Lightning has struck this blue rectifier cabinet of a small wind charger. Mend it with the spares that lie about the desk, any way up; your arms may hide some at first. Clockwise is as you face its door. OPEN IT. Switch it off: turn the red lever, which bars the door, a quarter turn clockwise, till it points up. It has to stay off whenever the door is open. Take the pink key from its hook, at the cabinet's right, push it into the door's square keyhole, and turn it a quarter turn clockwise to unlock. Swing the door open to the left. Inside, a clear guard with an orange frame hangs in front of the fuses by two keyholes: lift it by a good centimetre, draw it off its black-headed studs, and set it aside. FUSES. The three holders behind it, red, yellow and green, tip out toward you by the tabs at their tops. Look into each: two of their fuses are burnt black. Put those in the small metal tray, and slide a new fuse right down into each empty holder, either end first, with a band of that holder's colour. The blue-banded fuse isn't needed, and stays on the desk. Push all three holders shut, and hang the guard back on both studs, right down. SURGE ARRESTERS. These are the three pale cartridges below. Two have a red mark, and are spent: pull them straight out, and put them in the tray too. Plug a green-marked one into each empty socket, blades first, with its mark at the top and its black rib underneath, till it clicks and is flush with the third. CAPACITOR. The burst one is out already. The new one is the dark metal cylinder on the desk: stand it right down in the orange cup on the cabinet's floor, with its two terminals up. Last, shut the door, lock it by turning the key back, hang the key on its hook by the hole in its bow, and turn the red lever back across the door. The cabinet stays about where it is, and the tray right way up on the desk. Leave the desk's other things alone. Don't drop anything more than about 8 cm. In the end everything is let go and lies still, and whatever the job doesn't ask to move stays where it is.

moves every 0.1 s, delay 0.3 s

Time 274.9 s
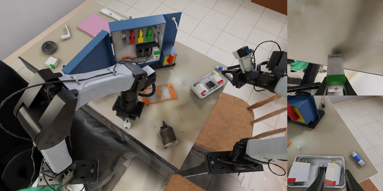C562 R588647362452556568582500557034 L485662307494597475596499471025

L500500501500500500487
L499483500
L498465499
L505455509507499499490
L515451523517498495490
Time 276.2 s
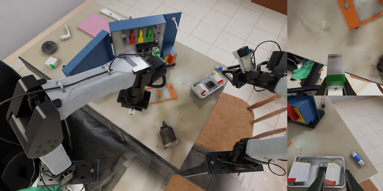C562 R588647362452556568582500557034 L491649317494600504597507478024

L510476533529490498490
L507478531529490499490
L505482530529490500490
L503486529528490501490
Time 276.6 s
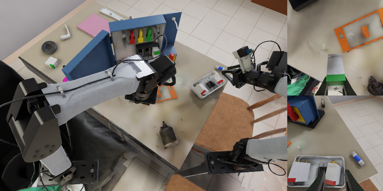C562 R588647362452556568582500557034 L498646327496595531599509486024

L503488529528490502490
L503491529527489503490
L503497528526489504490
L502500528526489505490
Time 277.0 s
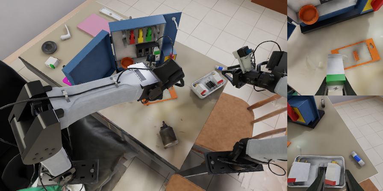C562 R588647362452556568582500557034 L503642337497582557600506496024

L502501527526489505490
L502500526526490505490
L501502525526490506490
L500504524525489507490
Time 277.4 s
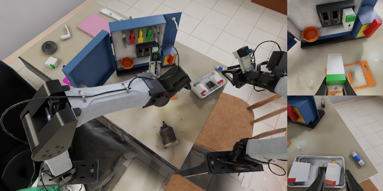C562 R588647362452556568582500557034 L508642346493564576600503507024

L495507525521490509490
L491507523517491510490
L488506521512492511490
L488504514507493511490
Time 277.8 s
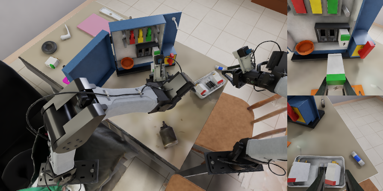C562 R588647362452556568582500557034 L513644355488540591599493516024

L485503515503494510490
L486501515501496508490
L488500516501497506490
L490500515500497505490
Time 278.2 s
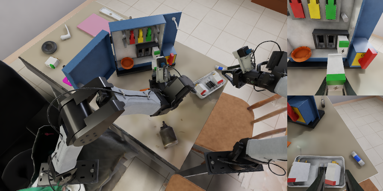C562 R588647362452556568582500557034 L514646360483527595598494520024

L492502513500498504490
L494501513500498503490
L495499514
L496498513
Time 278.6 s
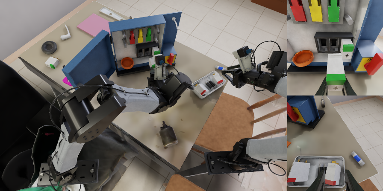C562 R588647362452556568582500557034 L511646364480526595598497522024

L498496512
L500495510
L501495509
L501495508
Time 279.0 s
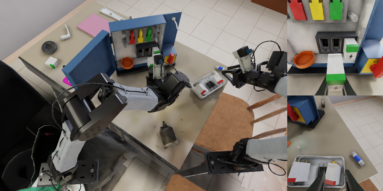C562 R588647362452556568582500557034 L510648366478525594597500523024

L501495508
L502495507
L502495505
L502497502
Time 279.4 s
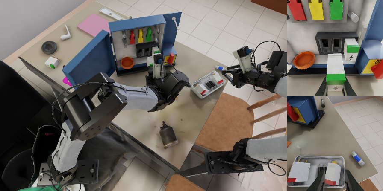C562 R588647362452556568582500557034 L509648366478525594597500523024

hold
hold
hold
hold
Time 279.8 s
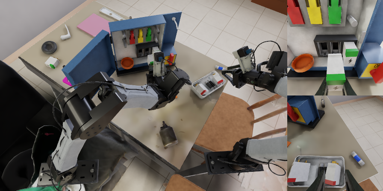C562 R588647362452556568582500557034 L510647368478525594597500523024

L498501505
L496502510500501500490
L496502509
L496503509
L498504507499502501490
L499504508
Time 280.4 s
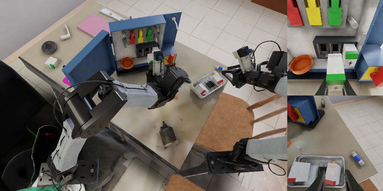C562 R588647362452556568582500557034 L509646370478524594597498523024

L498503508
L499503508499502501490
L499502508
L500501506
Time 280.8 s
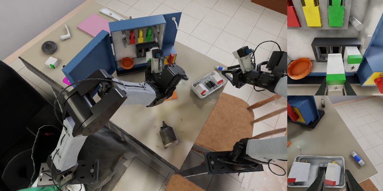C562 R588647362452556568582500557034 L508647373479525595597499522024

L500501504
L501500502
hold
hold
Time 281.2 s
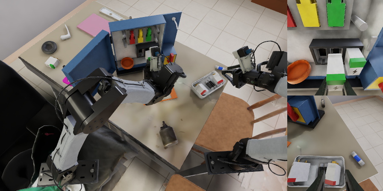C562 R588647362452556568582500557034 L508648375479525595598499521024

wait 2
L500500503
L499500505
L498500507
L498500508
L498500508
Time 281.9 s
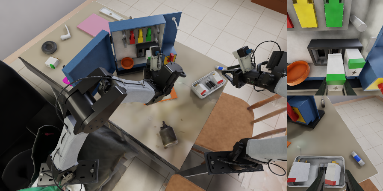C562 R588647362452556568582500557034 L508648376480525595598499521024

L498500507
L498501505
L499501502
hold
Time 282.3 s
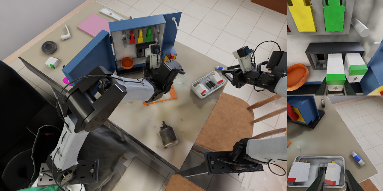C562 R588647362452556568582500557034 L507648378480525595598499521024

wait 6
L499501504
L498501507
L497501509
L496501511
L497501508
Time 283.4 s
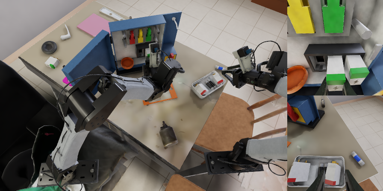C562 R588647362452556568582500557034 L507648379480525595598499521024

L498501504
L501501501500502499514
L504501498500502499505
L505502494
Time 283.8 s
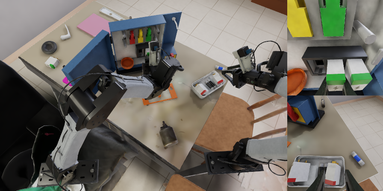C562 R588647362452556568582500557034 L507648381480525595598500521024

L508503488
L507503484
L507503481
L508503475
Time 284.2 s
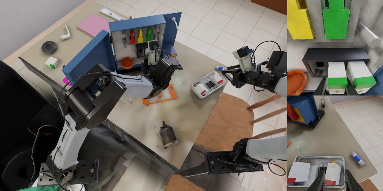C562 R588647362452556568582500557034 L506647382480525595598499521029

L507503472
L506502471
L503498477
L502494479
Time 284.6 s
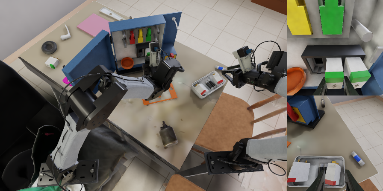C562 R588647362452556568582500557034 L508648380481525595598499520029

L500492480
L499491479
L499489478
L500488478
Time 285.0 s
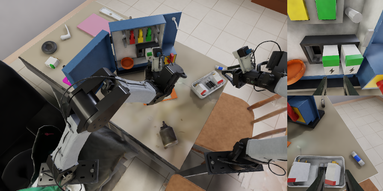C562 R588647362452556568582500557034 L510651376481526595598500519029

L499488480
L498488483
L497489485
L496489487
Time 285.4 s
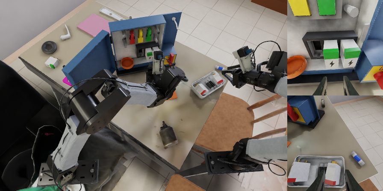C562 R588647362452556568582500557034 L510651373482526595598501519029

L497489487
L497489487
L497489487
L499489490
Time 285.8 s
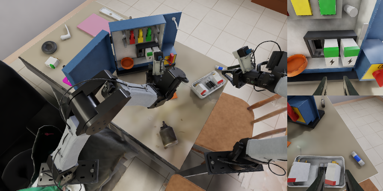C562 R588647362452556568582500557034 L511651372481526595598500519029

L499494495
L498499498
L498502499
L499502499
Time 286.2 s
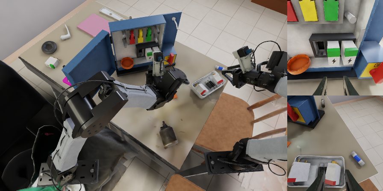C562 R588647362452556568582500557034 L510648369481525595598499519029

hold
hold
hold
hold
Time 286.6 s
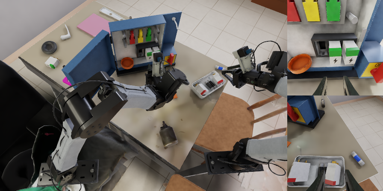C562 R588647362452556568582500557034 L510648369481525595598499520029

L495477501497501500500
L490454501495502500500
L490431502495503496540
L493419505496505492540
L490421509495505491524
L485427509493507492506
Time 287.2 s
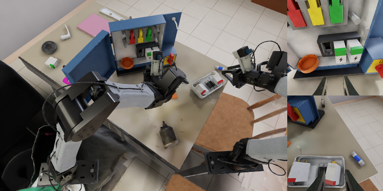C562 R588647362452556568582500557034 L506643366480531593598509518039

L480433510491508493500
L476436510490509494500
L471440510488511495500
L467445510487513496500
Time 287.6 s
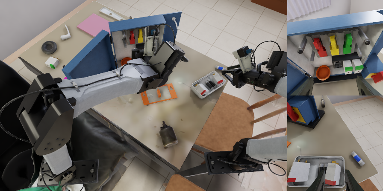C562 R588647362452556568582500557034 L499620366483540590599509515073

L468457510488513496500
L471467510489513496500
L474476509489514497500
L487483508493512497500
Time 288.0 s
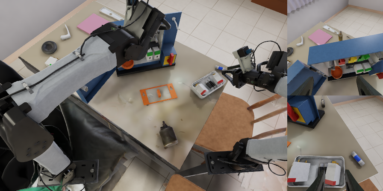C562 R588647362452556568582500557034 L485602367488554583599510508073

L485487508493512497500
L478491507491512498500
L468490510491511498500
L481490511495510498500
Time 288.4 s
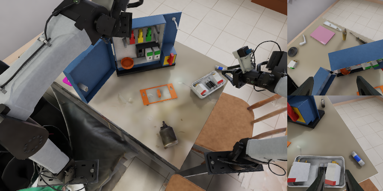C562 R588647362452556568582500557034 L474596369494564576600509500073

L483498511494511498500
L479506511492511499500
L469511514490511500500
L481509515493510500500
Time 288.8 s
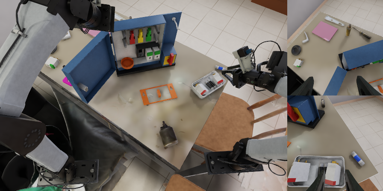C562 R588647362452556568582500557034 L463593369498571570599508494073

L483514515493511499500
L480517515492511499500
L470520515491510499500
L480515515494509499500
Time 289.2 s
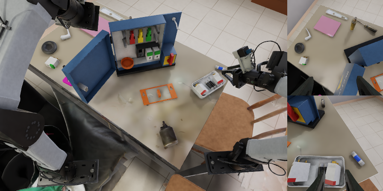C562 R588647362452556568582500557034 L452595370501577564599509489073

L482517515494510499500
L479519515494510498500
L470523516493509499500
L479520515495508499500
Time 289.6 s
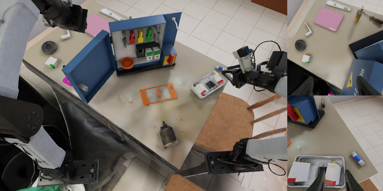C562 R588647362452556568582500557034 L442600371503582556598508483073

L481521515495509498500
L479523514495509498500
L470528515494508498500
L479523514495507498500
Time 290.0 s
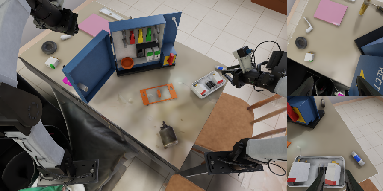C562 R588647362452556568582500557034 L433606373505586550597507479073

L480524514496508498500
L478525515497508498500
L471530516496507498500
L478525515497506498500
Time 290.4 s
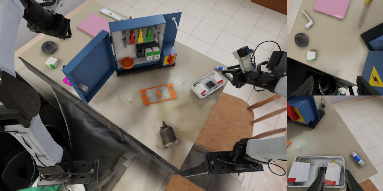C562 R588647362452556568582500557034 L424613374506590543597506474073

L479527516497507498500
L478527516497507498500
L471532516497507498500
L478528514497505498500
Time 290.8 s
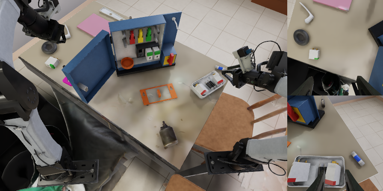C562 R588647362452556568582500557034 L416621375507592538596505471073

L479529514498505498500
L478530515499506498500
L472535516498506497500
L478530514498505497500
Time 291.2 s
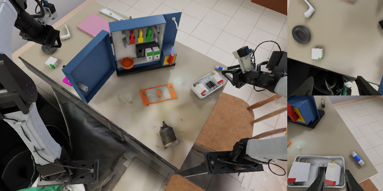C562 R588647362452556568582500557034 L409629377508594532595503468073

L480531514498505497500
L480532514499505497500
L476535515499505497500
L479532512499504497500
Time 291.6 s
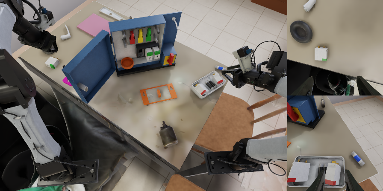C562 R588647362452556568582500557034 L402637379508596528594502465073

L482529512500504498500
L485524513501503498500
L485523513501503498500
L485524511500502497500
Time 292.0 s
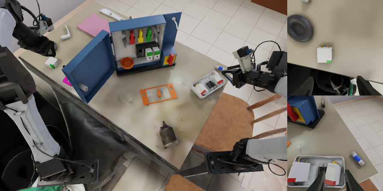C562 R588647362452556568582500557034 L396646380509597524593501463073

L486522510500502497500
L488519510501502498500
L490517509501502498500
L491517509501502498500
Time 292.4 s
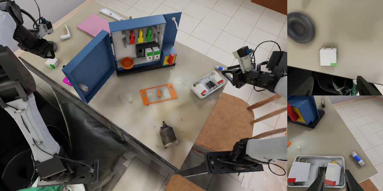C562 R588647362452556568582500557034 L392651381509597523592501461073

L490518509501502498500
L489519509501502497500
L490517508
L492514508
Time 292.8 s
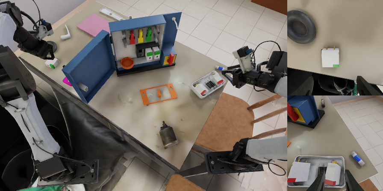C562 R588647362452556568582500557034 L391653382509597522592500460073

L494511508501501497500
L495511508502501497500
L496512507501501497500
L496513506501501497500
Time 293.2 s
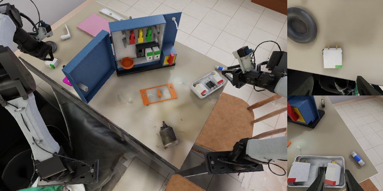C562 R588647362452556568582500557034 L389655382509597521592500460073

L497511505
L499506504
L500500503
L500497503
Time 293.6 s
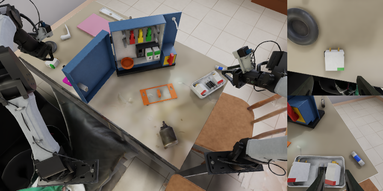C562 R588647362452556568582500557034 L388657383510597522591499460073

L500498502
hold
hold
hold
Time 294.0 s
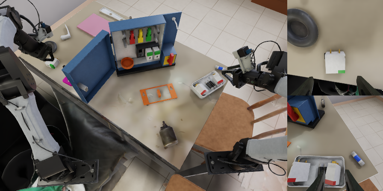C562 R588647362452556568582500557034 L388657384512597523591499459073

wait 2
L503510501
L506519503
L507519499
L509523494495500498500
L507523495496499498500
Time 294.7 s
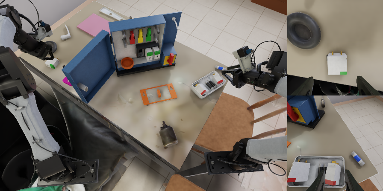C562 R588647362452556568582500557034 L387657386511596526591501459073

L508525495496499498500
L509526494495499498500
L509523494495499498500
L509520495496499498500
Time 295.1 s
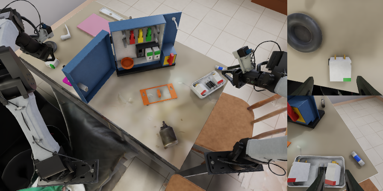C562 R588647362452556568582500557034 L387661387510596527591502459073

L509517494496499498500
L509517494496500498500
L510517495496500498500
L510519495496500498500
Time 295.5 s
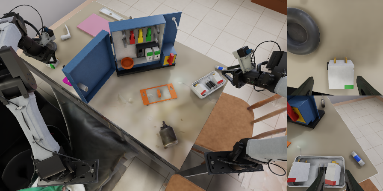C562 R588647362452556568582500557034 L387665387510596526591501460073

L510518495496500498500
L510515494496500498500
L510512494496500498500
L510511494496500499500
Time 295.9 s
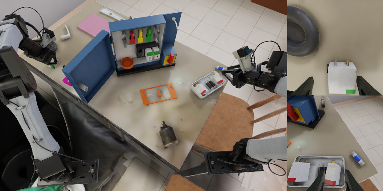C562 R588647362452556568582500557034 L387668387510596526592501460073

L510510495496500499500
L510510494496500499500
L508508495497500499500
L504505496
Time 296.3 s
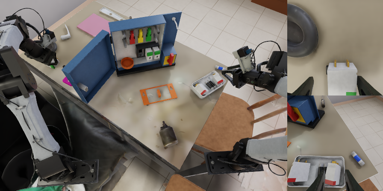C562 R588647362452556568582500557034 L387669387511596526591501460073

hold
L499498500
L499498500
L499498500
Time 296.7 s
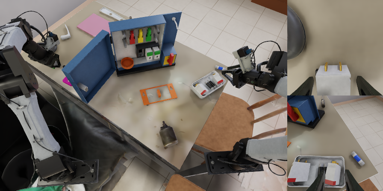C562 R588647362452556568582500557034 L390671386512597522591498459073

L499498500
L499498501
L499498501
L499497501
L499497501
L499497501
L499498501
L499498501
L499498501
L500498501
L499498501
L499498501
L500498501
L499498501
R487494495501502503500 L500498501500500500460
R474488490501503506500 L500498501500500500460
R464484484501505509500 L500498501500500500478
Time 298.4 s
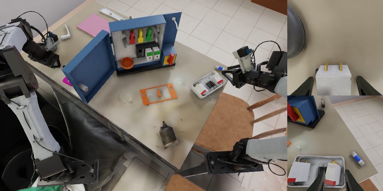C562 R588647362452556568582500557034 L390672385512597522591498460073

R475489488499505508500 L499498501501500500486
R477491488497508510500 L499487502501500500486
R474491487497509511500 L500475501500500500486
R469487484498509511500 L499468502
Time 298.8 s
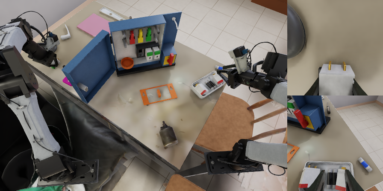C562 R579643359450551570581501558034 L390672385512597522591498460045

R470485484498511512508 L502465503503499501490
R471487485497512512508 L506465500503498500490
R473488486497513512500 L510462499503497499490
R475489488497514512500 L514451500505496499490
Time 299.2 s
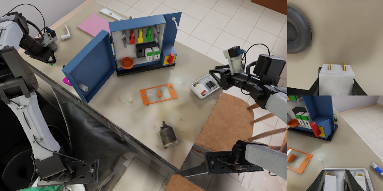C562 R568638355447545572583507556036 L390664385512597521591497460045

R477489489497515513500 L518442501508495500490
R478489489497515513500 L521437500509494500490
R490494495497513509500 L516450500508496500490
R490493495498514509500 L517455498506495498490
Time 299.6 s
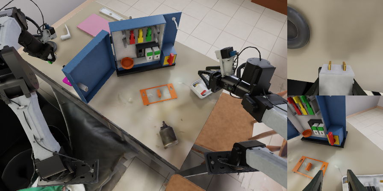C562 R555632350445538575583515553042 L393658383513597519592495462045

R485491493499513509500 L519458495505494497490
R477486489500513511500 L524453495506493496490
R491491496500513509500 L520457498508495497490
R492489498500514509500 L522454497508494497490
